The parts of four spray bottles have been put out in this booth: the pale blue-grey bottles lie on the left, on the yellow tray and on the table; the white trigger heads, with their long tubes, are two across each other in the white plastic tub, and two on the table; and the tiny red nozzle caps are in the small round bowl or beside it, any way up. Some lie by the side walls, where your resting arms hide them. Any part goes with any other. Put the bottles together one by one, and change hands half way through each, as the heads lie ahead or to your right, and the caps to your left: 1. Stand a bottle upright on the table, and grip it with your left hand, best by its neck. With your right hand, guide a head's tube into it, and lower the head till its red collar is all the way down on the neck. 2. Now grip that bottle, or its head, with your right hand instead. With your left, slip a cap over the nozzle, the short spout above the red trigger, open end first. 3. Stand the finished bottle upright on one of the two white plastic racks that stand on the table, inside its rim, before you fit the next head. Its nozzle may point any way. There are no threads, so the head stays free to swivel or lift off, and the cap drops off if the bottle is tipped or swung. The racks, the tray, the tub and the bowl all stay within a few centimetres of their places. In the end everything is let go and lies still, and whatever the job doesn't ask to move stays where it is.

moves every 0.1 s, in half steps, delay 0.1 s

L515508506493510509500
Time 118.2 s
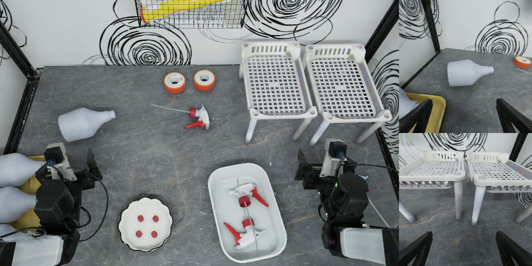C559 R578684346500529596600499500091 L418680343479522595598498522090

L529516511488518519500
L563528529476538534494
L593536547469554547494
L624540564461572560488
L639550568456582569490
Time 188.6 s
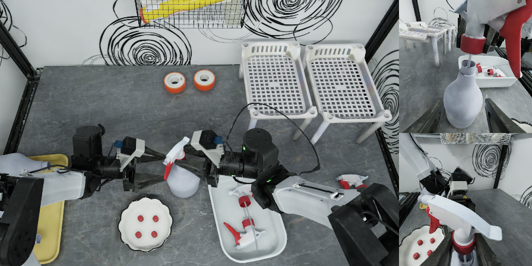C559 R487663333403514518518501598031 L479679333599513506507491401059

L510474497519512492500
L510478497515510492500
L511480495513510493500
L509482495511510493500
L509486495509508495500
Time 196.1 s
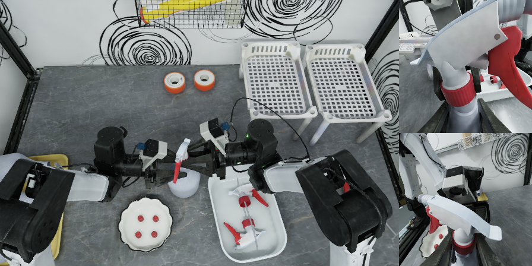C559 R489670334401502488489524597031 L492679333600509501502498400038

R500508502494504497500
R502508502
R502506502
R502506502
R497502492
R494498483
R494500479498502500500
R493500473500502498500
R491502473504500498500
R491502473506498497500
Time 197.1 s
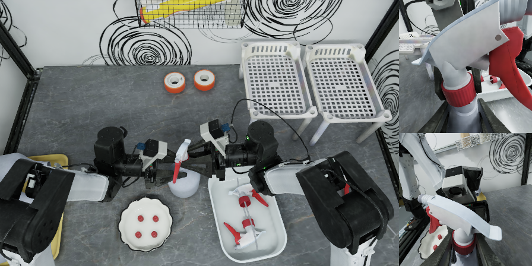C559 R489670334400502492493523597031 L492679333600509501501498400038

R491502475509496495500
R493504475511496495500
R493504475511496495500
R493506475513496495500
R493506475511496493500
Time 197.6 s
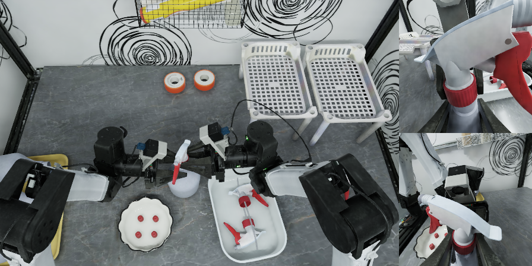C559 R489670333400505493493516599031 L492679333600509501501498400038

R493506475511496493500
R493508477511496493500
R494510479511496493500
R496498485516494498500
R495496487514494498500
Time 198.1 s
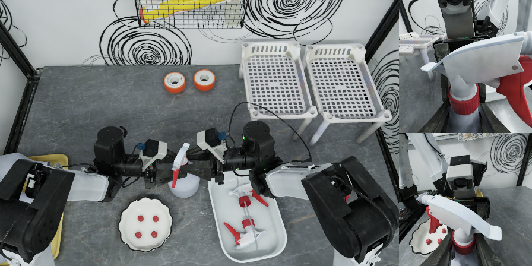C559 R488673332401510493494510599031 L492679333600509501501499400038

R497494492514494500500
R499498494512496499500
R498500498508496499500
R500502500
R500502502
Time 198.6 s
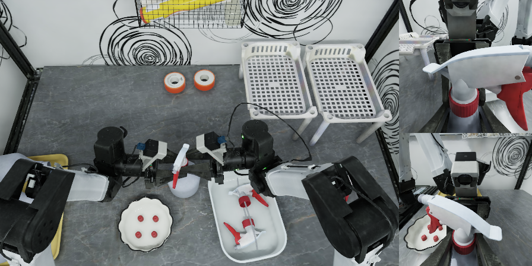C559 R488673332401511492493502600031 L492679333600509501501499400037

R502504502
hold
hold
hold
hold
hold
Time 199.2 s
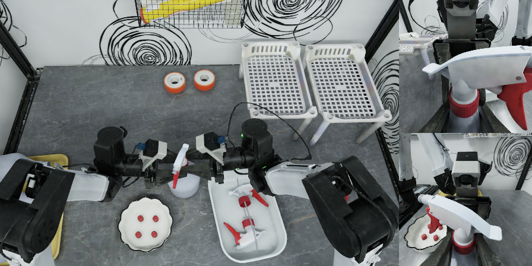C559 R488673332401511491492502600031 L492679333600509501501499400037

hold
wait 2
L500500500500500500516
L498500500500500500516
L498500500500500500510
hold
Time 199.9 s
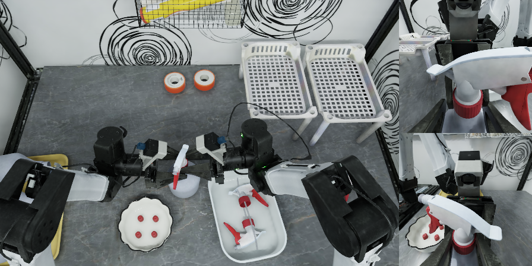C559 R488673332401511490490502600031 L492679334600509502502500400052

L500500496
L500500496
L500500496
L500502496
L496494496
L495488493
L489488491496504500500
L483496486494506501500
L461502488490504503500
L443502488490502503500
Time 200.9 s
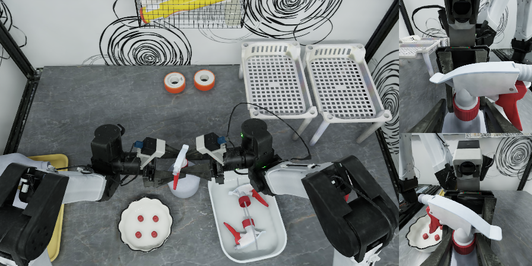C559 R488673332401511490490502599031 L489676334600510502502499400052

L429492490489496509500
L423490489488490513500
L429498484477480526500
L436510479466470536500
L446534462446456548500
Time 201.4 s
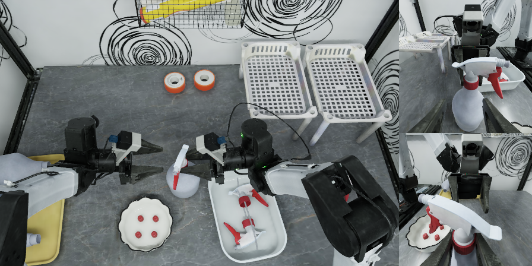C559 R488673332401511490490502599031 L475670334597519514515497401052

L452550448431444557500
R500502504 L455568435417438559494
L458584427407432560494
L463592421401430559493
L459594417399426561500
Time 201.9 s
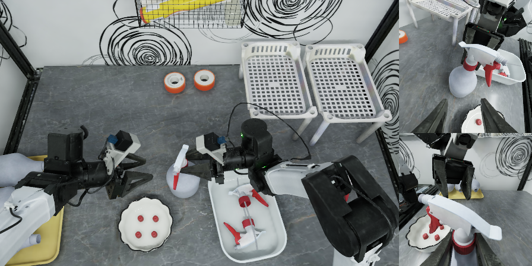C559 R488673332401511490490502599031 L470672325577555531551474418045

L455584418398422563494
L452568422404420564500
L452556426410422564495
L450558422410422564500
L449562420408424566495
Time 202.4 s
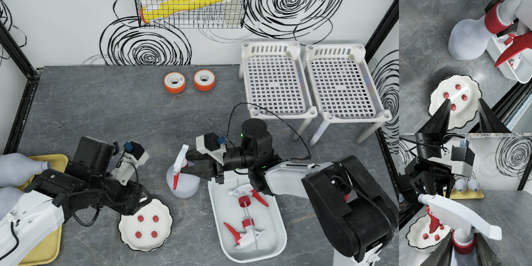C559 R488673332401511490490502599031 L467680312543589516587465464038

L451558418410426566500
L454548424421434561495
L460540429429442556500
L465530440445458544500
L469522450458470535500
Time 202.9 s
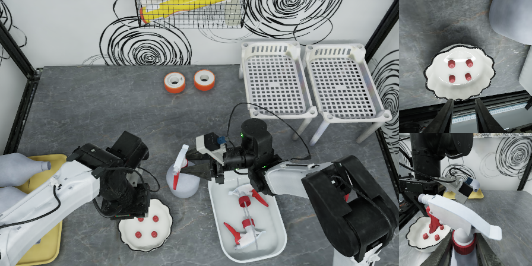C559 R488673332401511490490502599031 L463688303514598483599488512032

L474514461471482525500
L479510469478490520500
L483510474482494516500
L484510478484498514500
L484510478487500513500
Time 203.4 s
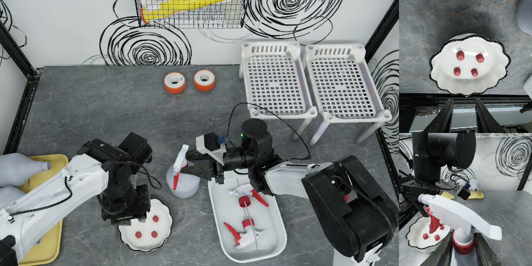C559 R488673332401511490490502599031 L462688301511597479598493519032

L484510478487500513500
L486508480489500511500
L489506487491500507500
L493502493496500504500
L496500498
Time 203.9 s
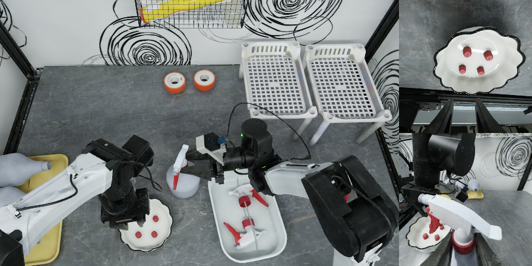C559 R488673332401511490490502599031 L461689299506596473598499519032

hold
hold
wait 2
L507504507502486500500
L513506512502474498500
L522516523502448498500
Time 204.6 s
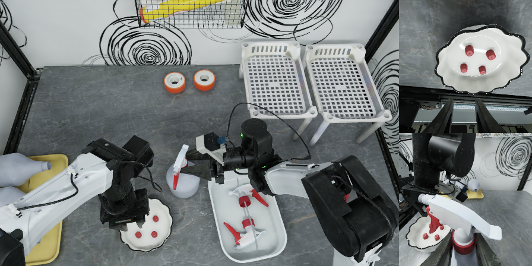C559 R488673332401511490490502599031 L460689299506596473597501523032

L528524533504428496500
L534534538502404496500
L535540542500388496500
L536544540501386494500
L538544540501388492500
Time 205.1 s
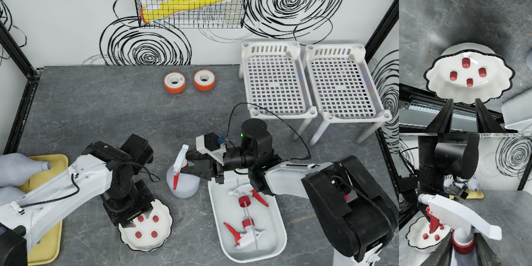C559 R488673332401511490490502599031 L464694304516597481573501568032

L535542532501406492500
L533538528501422492500
L530534521503448492500
L523532513501468494500
L520526504501482494500
